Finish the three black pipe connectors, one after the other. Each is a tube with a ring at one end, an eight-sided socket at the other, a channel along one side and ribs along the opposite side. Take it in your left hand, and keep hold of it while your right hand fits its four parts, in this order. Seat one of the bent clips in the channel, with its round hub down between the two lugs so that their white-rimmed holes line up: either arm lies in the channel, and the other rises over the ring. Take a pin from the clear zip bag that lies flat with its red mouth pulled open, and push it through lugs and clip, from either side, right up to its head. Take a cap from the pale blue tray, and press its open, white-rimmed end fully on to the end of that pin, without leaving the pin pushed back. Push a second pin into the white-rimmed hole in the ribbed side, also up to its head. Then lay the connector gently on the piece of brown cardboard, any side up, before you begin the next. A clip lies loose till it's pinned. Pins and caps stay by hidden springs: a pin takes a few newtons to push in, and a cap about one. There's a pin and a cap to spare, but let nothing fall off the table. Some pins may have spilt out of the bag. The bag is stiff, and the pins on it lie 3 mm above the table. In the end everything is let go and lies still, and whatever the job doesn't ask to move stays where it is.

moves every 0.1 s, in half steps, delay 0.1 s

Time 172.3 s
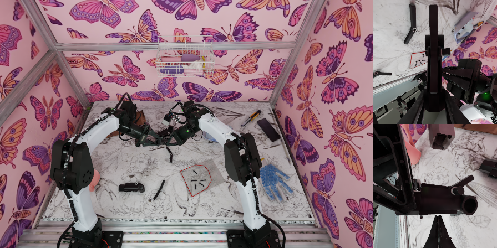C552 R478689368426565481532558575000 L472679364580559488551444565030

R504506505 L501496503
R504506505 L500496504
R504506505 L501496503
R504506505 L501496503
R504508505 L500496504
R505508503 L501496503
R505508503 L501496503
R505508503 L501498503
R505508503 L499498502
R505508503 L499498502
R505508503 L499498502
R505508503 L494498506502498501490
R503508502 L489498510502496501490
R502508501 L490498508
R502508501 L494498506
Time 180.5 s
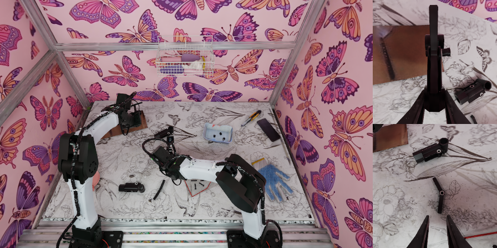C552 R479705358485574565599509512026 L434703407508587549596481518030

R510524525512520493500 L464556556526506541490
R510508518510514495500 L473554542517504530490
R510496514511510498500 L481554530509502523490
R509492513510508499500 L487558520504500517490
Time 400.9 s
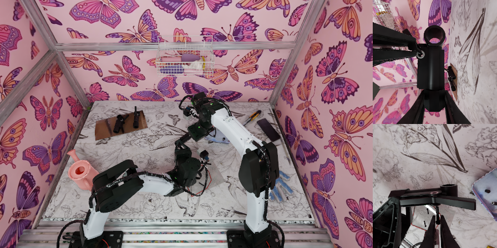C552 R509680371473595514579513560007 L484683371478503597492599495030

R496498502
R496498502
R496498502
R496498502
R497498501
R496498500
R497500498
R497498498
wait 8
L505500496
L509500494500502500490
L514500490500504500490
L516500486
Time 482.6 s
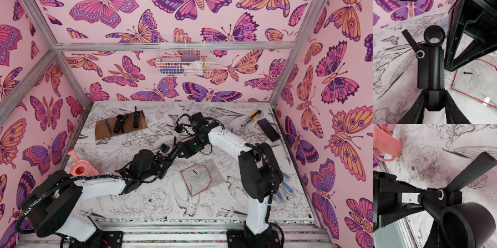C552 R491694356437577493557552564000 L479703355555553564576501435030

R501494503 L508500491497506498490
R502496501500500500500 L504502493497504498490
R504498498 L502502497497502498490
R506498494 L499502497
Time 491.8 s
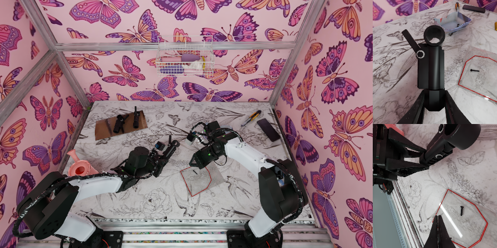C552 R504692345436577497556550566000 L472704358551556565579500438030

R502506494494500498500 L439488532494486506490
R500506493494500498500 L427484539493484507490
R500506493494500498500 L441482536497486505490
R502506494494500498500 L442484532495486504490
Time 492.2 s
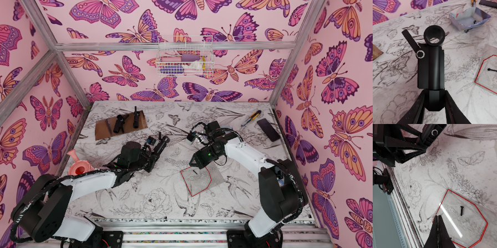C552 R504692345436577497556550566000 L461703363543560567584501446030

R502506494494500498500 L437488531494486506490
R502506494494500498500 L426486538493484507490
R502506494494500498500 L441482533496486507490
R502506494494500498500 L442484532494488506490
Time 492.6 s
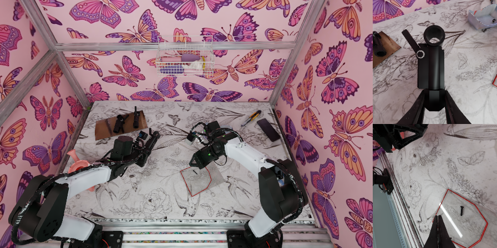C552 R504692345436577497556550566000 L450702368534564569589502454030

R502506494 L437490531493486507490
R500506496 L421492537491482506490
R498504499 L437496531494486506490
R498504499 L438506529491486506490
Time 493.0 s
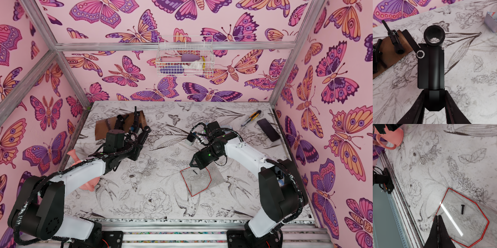C552 R504693344436577496556550566000 L440699374527566571592504462030

R498504499 L436514530487486509490
R500504500 L424514537485482509490
L437510531488484507490
L437510531490484508490
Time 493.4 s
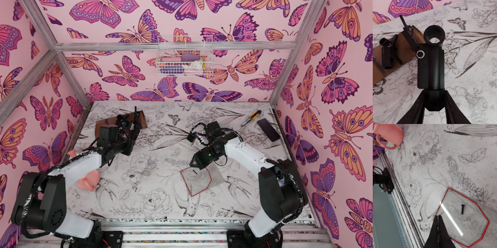C552 R504693344436577495556550566000 L430699379519569570595506469030

R498504499 L430514531489482510490
R497504501 L417514540488478511490
R497504501 L430512531490480508490
R497504501 L430510531489480510490
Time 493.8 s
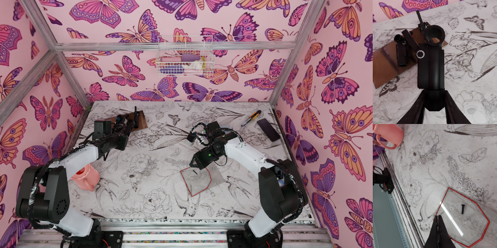C552 R504693344436577495556551566000 L421700383512572569597507476030

L427514532487478509490
L415514540486474510490
L427514529489478510490
L428518527486478510490
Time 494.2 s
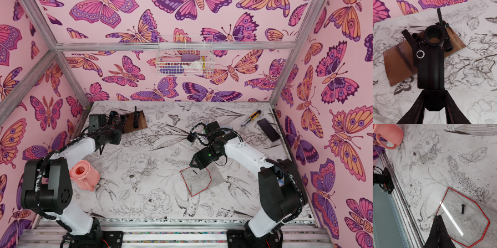C552 R504693344436577495556551565000 L410700390501574567599511487030

L426520531485476512490
L414522542484470514490
L428520527486474510490
L430528524485472512490
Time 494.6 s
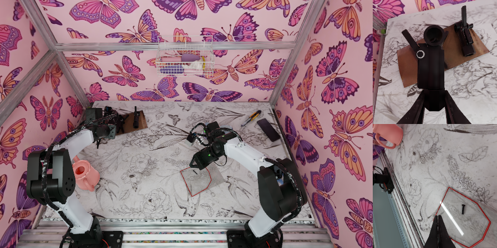C552 R504693344436577494556551565000 L400700396491577563599515496030

L428534527484468511490
L425536535484466511490
L427546529482466510490
L438552515482468510490
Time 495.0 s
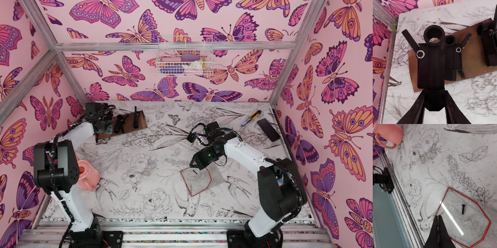C552 R504693344436577494556551565000 L393703402481579559598520504030

L455548504484476506490
L466548494485482505490
L474544493486486503490
L475534494489488502490
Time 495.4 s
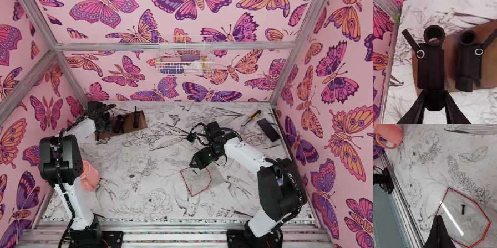C552 R504693344436577495556551565000 L388709404474582552596524512030

L479534496490488501490
L481534493490490501490
L480536494490490501490
L481536493490490501490
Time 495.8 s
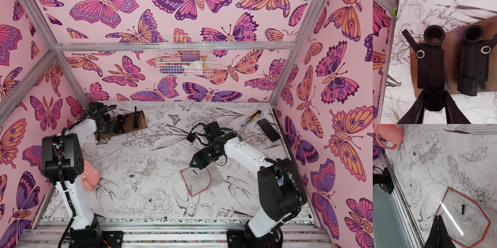C552 R504693344436577495556551565000 L387712404473583549596524512030

L481536493490490501490
L481534493490492501490
L480532494492492502490
L480526494492492502490
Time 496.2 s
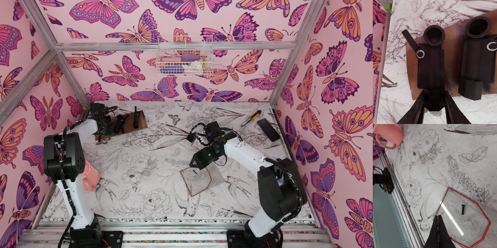C552 R504693344436577495556551565000 L387714404473584547596524512030

L480522494494492501490
L482518495494492501490
L482516495494492501490
L484516495494492501490
L483516494494492501490
L483518494494492501490
L483518494494492501490
L483518494494492501490
L483518494494492501490
L483518494494492501490
L485516493494492501490
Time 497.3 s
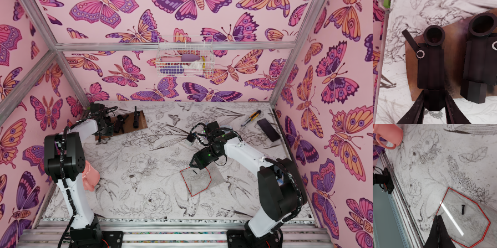C552 R504693344436577495556551565000 L386716404473585546596524513030

L490510494496494502490
L495504497
L497504498
L498504499
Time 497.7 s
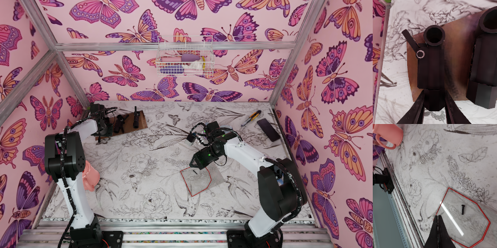C552 R504693344436577495556551565000 L385717403471585544596525515030

L499504497
L499504497
L499504497
L499504497
L499504497
L499504497
L499504497
R500500500500500500530 L499504497498500499517
R500500500500500500530 L499504497498500499517
R500500500500500500520 L499504497498500499515
L499504497
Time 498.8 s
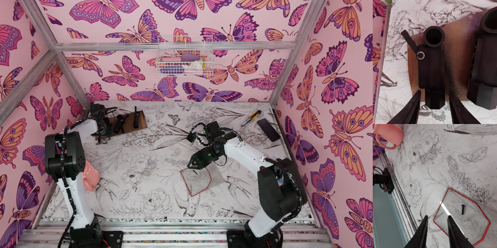C552 R504693344436577495556551565030 L385717403471585544596525515045

L501504498
L501504498
hold
hold
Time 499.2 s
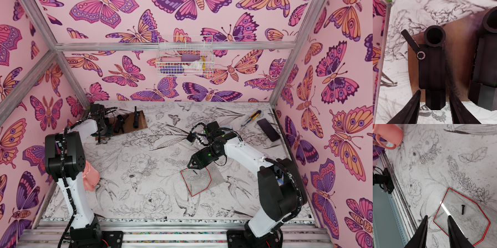C552 R504693344436577495556551565030 L385717403471585544596525515045

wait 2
L506472494
L508442488
L509432489
L509408489
L508392491507502500500
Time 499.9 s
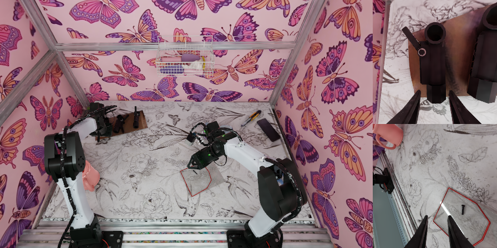C552 R504693344436577495556551565030 L385715402471587541596525515045

L506388490509500501500
L506412490509502501500
L504426491
L499440490
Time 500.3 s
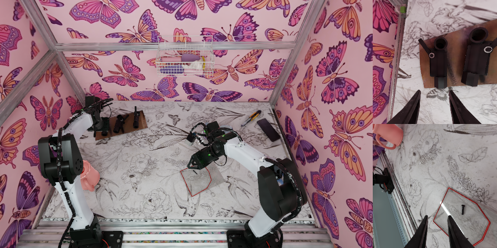C552 R504693344436577495556551565030 L385704402471586543596525515045

L500440493
L500438496
L500444496
L499444494
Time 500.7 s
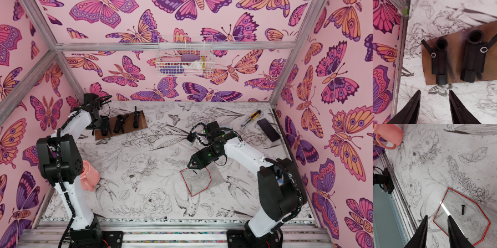C552 R504693344436577495556551565030 L385700401471586542596525515045

L499444494506502502500
L499442494506502502500
L499446497506502502500
L499448497506502502500
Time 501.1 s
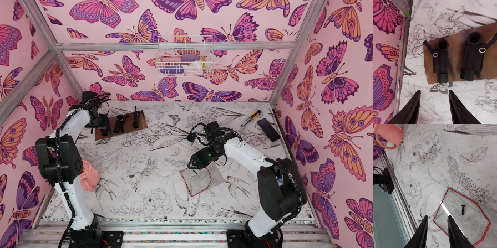C552 R504693344436577495556551565030 L384697401471586541596525515045

L499454494506502502500
L499460494506502502500
L499464494506502502500
L500462496509504501500
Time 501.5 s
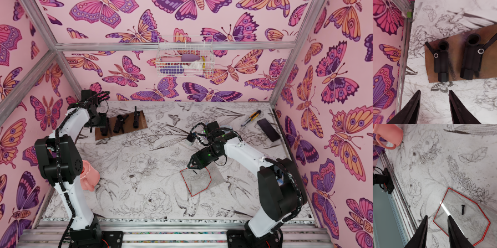C552 R504693344436577495556551565030 L384696401471587541596525515045

L502462497509504501500
L502462497509504501500
L502462497509504501500
L502462497509504501500
L502462497509504501500
L504462498509504501500
L504464498509504501500
L504470498506502502500
L504480498
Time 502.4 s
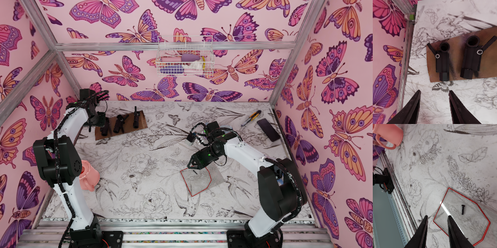C552 R504693344436577495556551565030 L384693401470586542595525516045

L504486498
L504486498
L504486498
L504486498
L504486498
L504488498
L501490498
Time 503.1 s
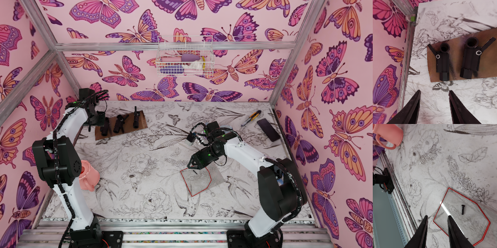C552 R504693344436577495556551565030 L384692401470585543595525516045

hold
hold
L501504498
hold
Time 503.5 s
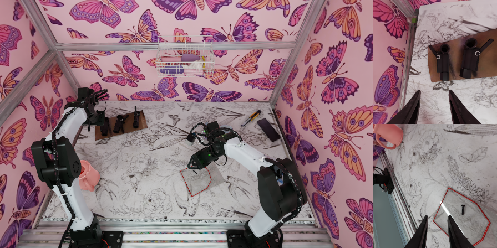C552 R504693344436577495556551565030 L384691401470585544595525516045

hold
hold
hold
hold
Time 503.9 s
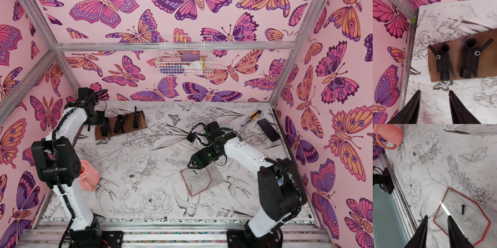C552 R504693344436577495556551565030 L384691401470585544595525516045

hold
hold
hold
hold
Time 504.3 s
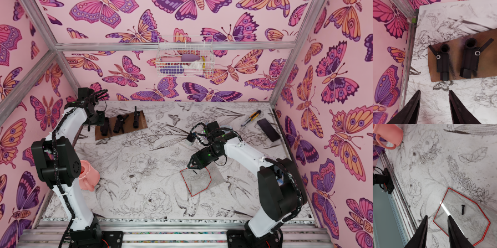C552 R504693344436577495556551565030 L384691401470585544595525516045

hold
hold
hold
hold
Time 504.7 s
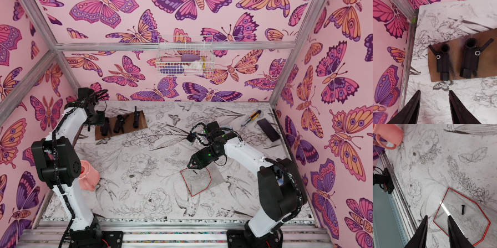C552 R504693344436577495556551565030 L384691401470585544595525516045

done
